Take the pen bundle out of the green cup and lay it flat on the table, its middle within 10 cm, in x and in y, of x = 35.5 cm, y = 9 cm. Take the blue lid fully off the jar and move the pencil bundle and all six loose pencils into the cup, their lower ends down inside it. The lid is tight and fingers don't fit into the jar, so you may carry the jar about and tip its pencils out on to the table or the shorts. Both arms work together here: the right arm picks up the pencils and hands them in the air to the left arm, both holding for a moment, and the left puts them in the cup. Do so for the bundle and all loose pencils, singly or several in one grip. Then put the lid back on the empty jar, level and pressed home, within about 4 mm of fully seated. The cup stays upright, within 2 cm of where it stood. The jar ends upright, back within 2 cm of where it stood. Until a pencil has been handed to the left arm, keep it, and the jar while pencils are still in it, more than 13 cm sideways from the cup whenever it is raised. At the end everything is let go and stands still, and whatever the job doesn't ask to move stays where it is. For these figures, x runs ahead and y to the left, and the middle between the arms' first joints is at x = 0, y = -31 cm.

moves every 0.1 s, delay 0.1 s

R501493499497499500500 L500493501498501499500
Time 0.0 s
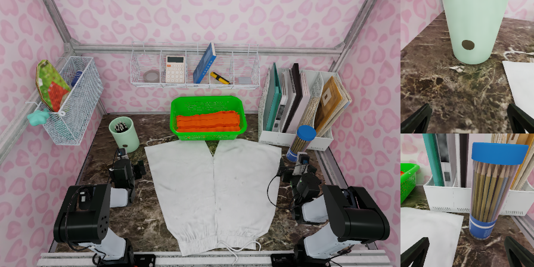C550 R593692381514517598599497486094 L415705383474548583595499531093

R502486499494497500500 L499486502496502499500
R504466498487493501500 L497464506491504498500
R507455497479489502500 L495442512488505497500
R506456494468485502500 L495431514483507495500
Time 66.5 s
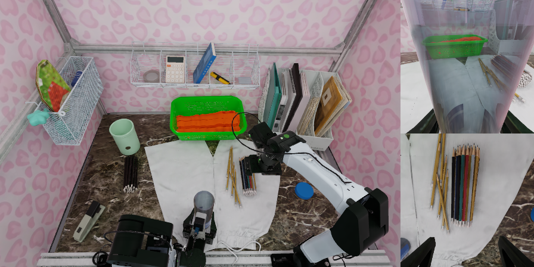C550 R547682359496598521600504502079 L499692326523504597597499477066

R497502495496505497500 L483518504502494514527
R504501496497504497500 L483518504502494514527
R506501496498503497500 L483519504502494515518
R505501497498502497500 L483519504502494515500
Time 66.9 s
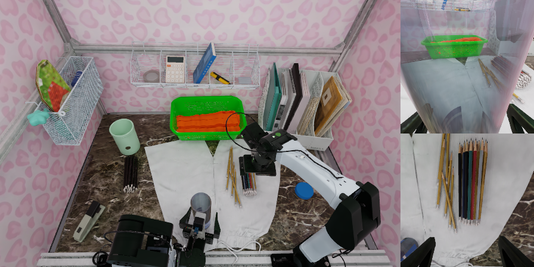C550 R545682359497598519600504499079 L499692326523503597597498477092

R505501497498502497500 L483519504502494516500
R505501497498501497500 L483519504502494516500
R505501497499501497500 L483519504502494516500
R505501497499501497500 L483519504502494516500
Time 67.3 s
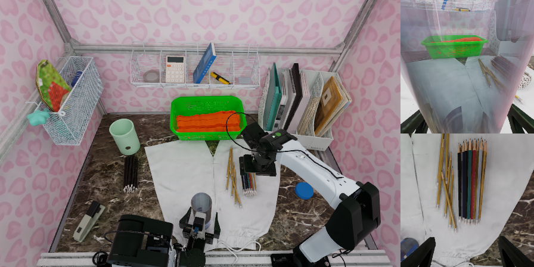C550 R545682359497598519600504498079 L499692326523503597597498477092

R505501497499501497500 L482512497500494516500
R505501497499501497500 L482504490498496515500
R505501497499501497500 L491498480495499512500
R505501497499501497500 L489486477494499511500
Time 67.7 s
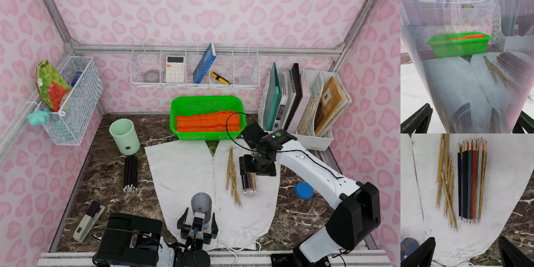C550 R545682359497598519600503498079 L497691325520506598598501480092

R505501497499501497500 L486479467489500515500
R504501498 L479460461485502514500
R503501499 L474437455481504510500
R502501499 L471409456478507503500
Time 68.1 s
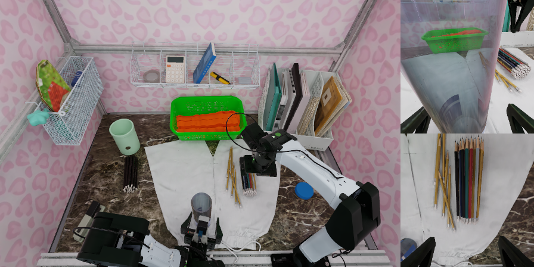C550 R546682358499598518600502497079 L501693321523512597597503477092

L466386458475510497500
L458372476471513491500
L451366495468516488500
L443386530467518486500
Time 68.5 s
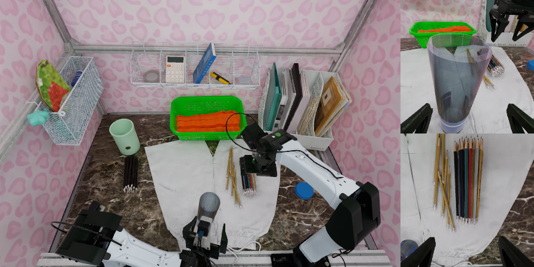C550 R546682358499598518600501497079 L503670312536528589593481468092

L445429557472521488500
L471493567483524501500
L508521557486535506500
L520511554486541497500
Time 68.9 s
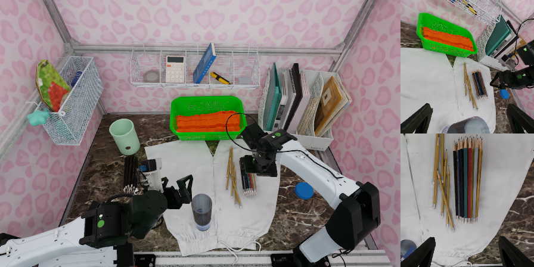C550 R546682358500598518600501497079 L480647339544540581585451478092

L518492558487542485500
L514477562489541478500
L513464564492540473500
L513461553495537474500
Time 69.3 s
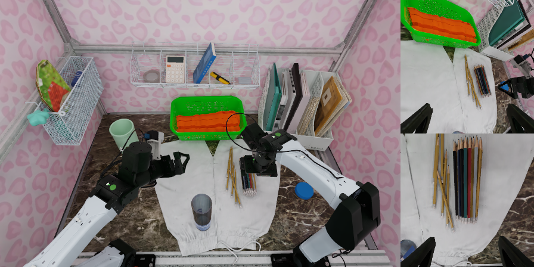C550 R546682358500598518600501497079 L477649363562547563573437475092

L514466539498533478500
L518471512501527484500
L515474503503521488500
L510483498502514493500
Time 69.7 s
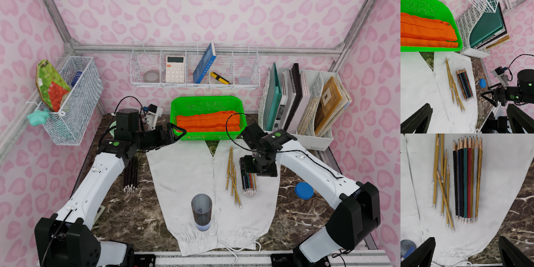C550 R546682358500598518600501497079 L478643376582536544553423465092

L506489497502509496500
L505493496502506498500
L504495497502505499500
L503496498502504499500
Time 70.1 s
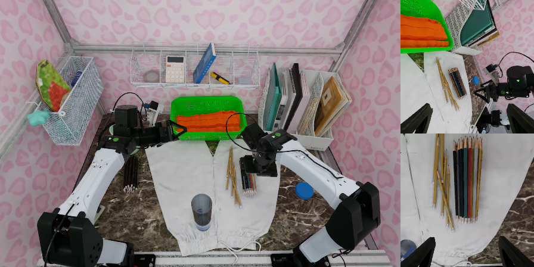C550 R546682358500598518600501497079 L479642376585533541549421462092

L503496498502504500500
L502496499502503500500
L502496499502503500500
L502496499501503500500
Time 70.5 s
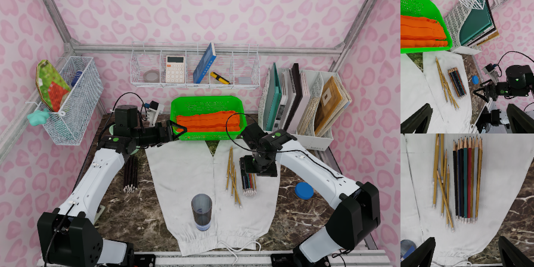C550 R546682358500598518600501497079 L479641376585533540549422462092

L502496499501503500500
L502496499501503500500
L502497499501503500500
L502498499
L502499499
hold
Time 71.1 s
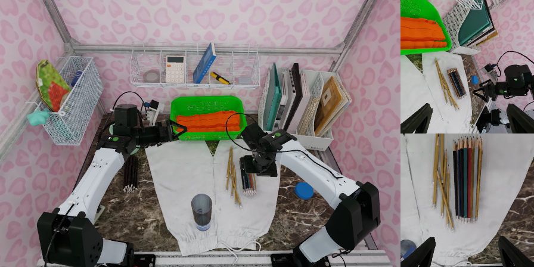C550 R546682358500598518600501497079 L479641375586533540548422460092

hold
R500508503
R500515506
R501531514
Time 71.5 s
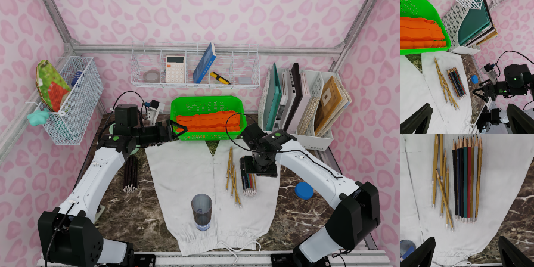C550 R547684357501599516600500497079 L480641376586533539548422460092

R500542522
R499545526
R498543528504499502500
R496532525505499504500
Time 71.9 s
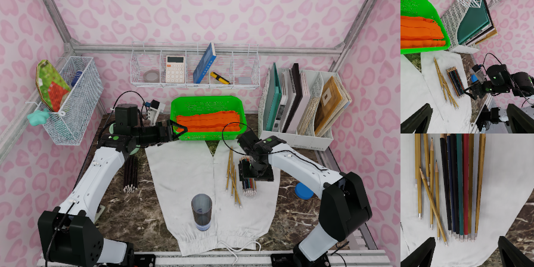C550 R548700360504599512600497496079 L480641375586533538548422460092

R495523521506499504500
R496517516505499504500
R496516513504499503500
R497517511503499503500
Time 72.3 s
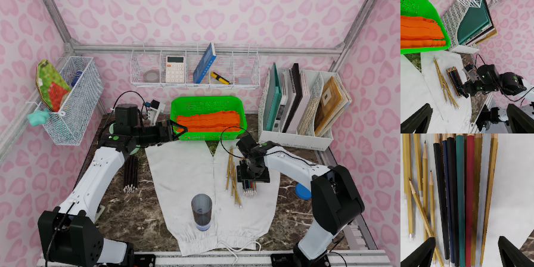C550 R547707364502599515600498497079 L480641375586533538548422460092

R498518510503500503500
R498516509503500503500
R498513509503500503500
R498507509503500502500
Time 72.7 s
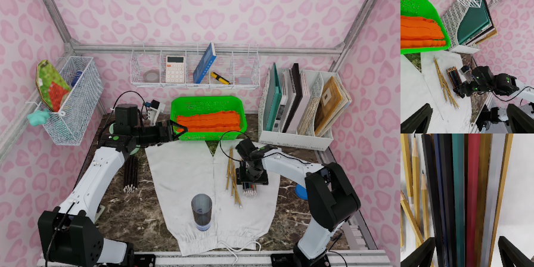C550 R547713364502599515600498497079 L480641375586533538548422460092

R498503508502500502500
R499500507502500502460
R499500506501500502460
R499500505501500502460
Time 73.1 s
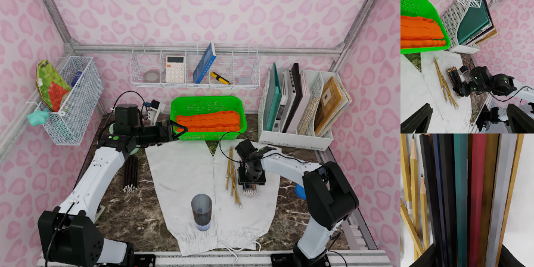C550 R547714365502599516600499497055 L480641375586533538548422460092

R499499505501499502460
R500499505501499502460
R500499505501500502460
R499499505
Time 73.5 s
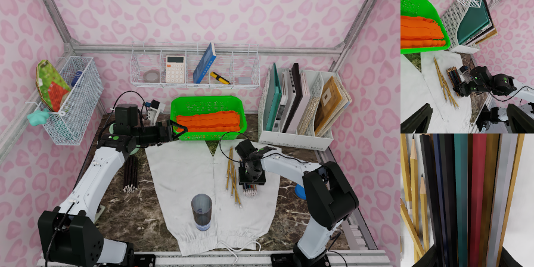C550 R547714365502599516600499497055 L480641375586533538548422460092

R499499505
R499491505
R499483505
R498464506502499502490
R497447507503499503490
R486432511509493505490
R476424512514488508490
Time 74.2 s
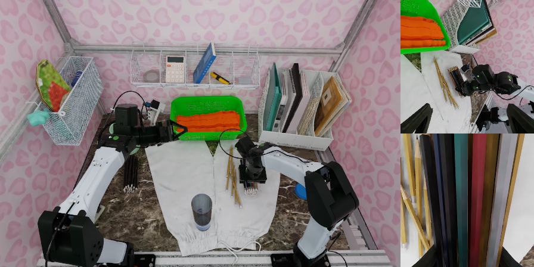C550 R546706365502599514600498498055 L480641375586533538548422460092

R464427513519480510490
R454434512522474512490
R449441514525471513490
R445441518527471514490
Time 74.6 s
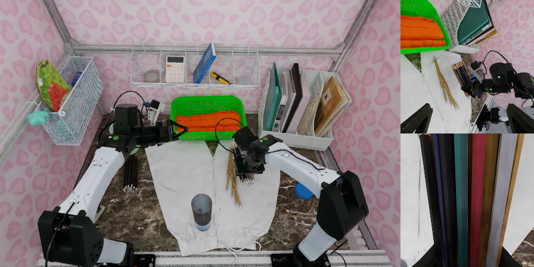C550 R536691366492596527598503519055 L480641375586533538548422460092

R442437523530470516490
R438431526532469518490
R437427527533469520490
R436422527533469521490
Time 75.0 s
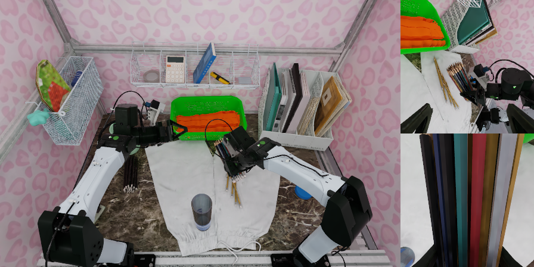C550 R522683369474589538588505547055 L480641375586533538548422460092

R442423524532472521490
R446425522530475520490
R456433518525480518490
R464439516522484516490
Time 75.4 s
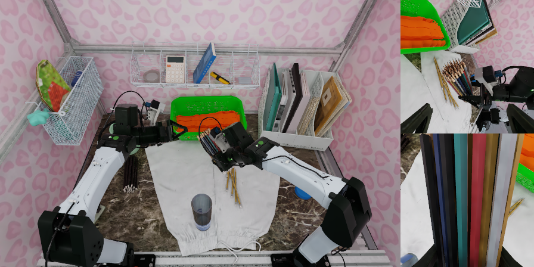C550 R510674373457579544574503567055 L480641375586533538548422460092

R472446514518489514490
R478453512515492513490
R481457511513495512490
R483458510512496512490
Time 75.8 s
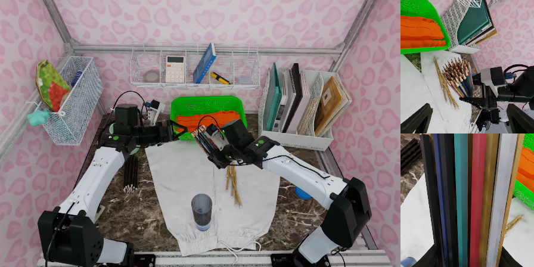C550 R507671373452575545570501572055 L480641375586533538548422460092

R483459510512496512490
R484459510512496512490
R483459510512496512490
R484459510512496512490
R484459510511497512490
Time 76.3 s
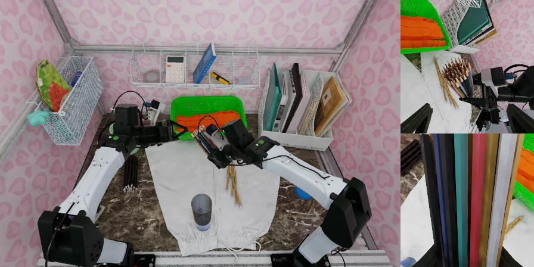C550 R507670373452575545569501572055 L480641375586533538548422460092

R484460510511497512490
R484460510511497511490
R484460510511497511490
R484460510511497511490
R485460510511497511490
R485460510511497511490
R486463509511497511490
R488468508510497510490
R489469507509497509490
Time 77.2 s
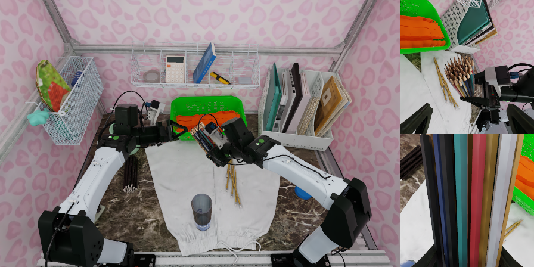C550 R506668374450573547569501572055 L480641375586533538548422460092

R489470507509498509490
R490471506508498509490
R490470506508498509490
R490470506508498509490
R490470507508498509490
R490471506508498509490
R490471506508498508490
R490471507508498508490 L506503502
R490471507508498508490 L512507505499500499500
R490471507508498508490 L520512509
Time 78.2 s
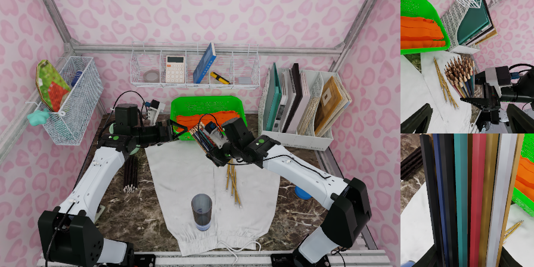C550 R505668374449572547569501573055 L480640376586532539547422459092

R490470507509498508490 L526518510498500499500
R490471507508498508490 L529523511497500499500
R491473506508498508490 L528525512497499499500
R492475505507498507490 L527525513497498499500
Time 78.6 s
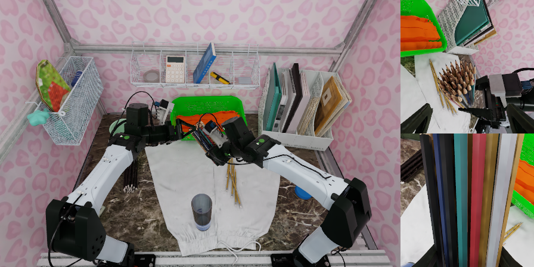C550 R505666375448571547568501573055 L489645379588531537545421459092

R493477504507498507490 L527524513497498498500
R493477504507499507490 L522520511498498499500
R489476501507496507490 L521520508
R485476498507494507490 L516520503497499501500
